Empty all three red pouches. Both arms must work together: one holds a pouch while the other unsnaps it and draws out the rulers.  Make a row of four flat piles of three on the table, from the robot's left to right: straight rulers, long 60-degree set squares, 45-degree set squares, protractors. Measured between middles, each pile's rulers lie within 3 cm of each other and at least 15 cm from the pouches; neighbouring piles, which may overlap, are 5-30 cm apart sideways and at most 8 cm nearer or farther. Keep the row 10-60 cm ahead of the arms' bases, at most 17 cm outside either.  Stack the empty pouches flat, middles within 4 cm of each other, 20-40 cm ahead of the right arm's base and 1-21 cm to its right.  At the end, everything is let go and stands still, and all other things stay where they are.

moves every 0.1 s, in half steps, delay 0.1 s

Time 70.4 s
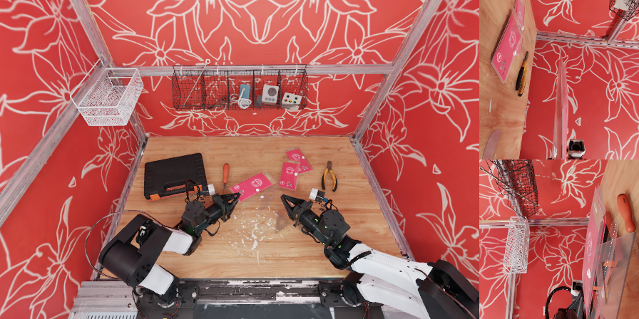C550 R536669349437502578500600498003 L496682359575506566499401510009

R516558489481504486505 L508474499508502493500
R508566496479504484500 L512474494508506493500
R508562496481502486505 L513474492508508493500
R506556495482502487500 L511474496508506493500
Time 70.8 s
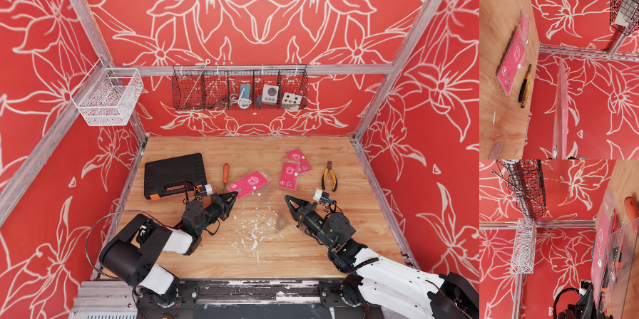C550 R538668348438501579500600499000 L494682361572506569499400510009

R506554495482502487500 L508478496506506495500
R505546496486502489500 L508484496504506495500
R504532498490502493500 L508488496502504497500
R503518500494500495500 L507490498
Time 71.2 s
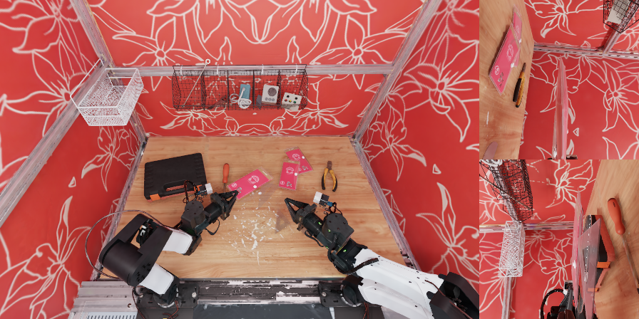C550 R539673348439508579504600493000 L495681360573504568498400508009

R501508498 L503492500
L502494501
R497496498
R497494500
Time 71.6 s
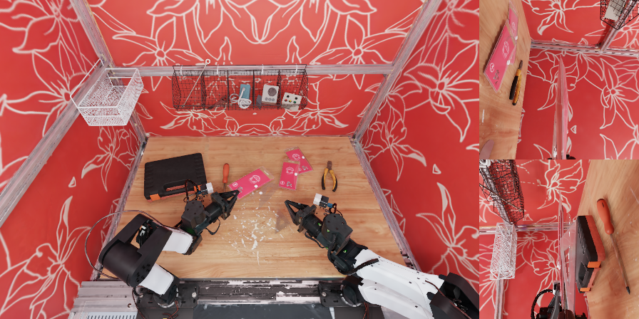C550 R539675348440511579506599490000 L496679360574502567497400507009

R497494500
R497496500
R497496500
R499494502
R499496502
R497496500
R499496502 L500504500
R499494502
R500494500
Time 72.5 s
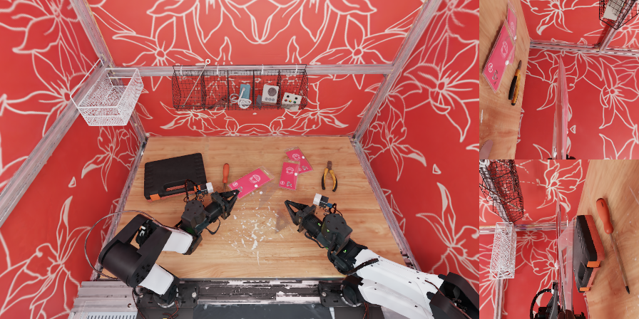C550 R539675347439511579506599491000 L496679360574503567497400507009

R500494500
R500496500
R500496500
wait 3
R502488501505502504536
R504476505508504506536
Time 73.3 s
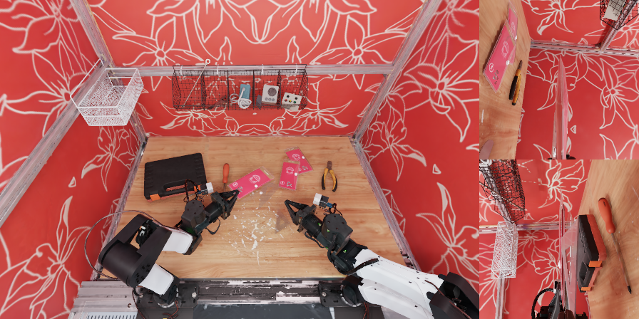C550 R539675348439511579506599491007 L496679360574503567497400507009

R493476512510504507521
R484482518508504506500
R464500528503502502500
R449512532500498500500
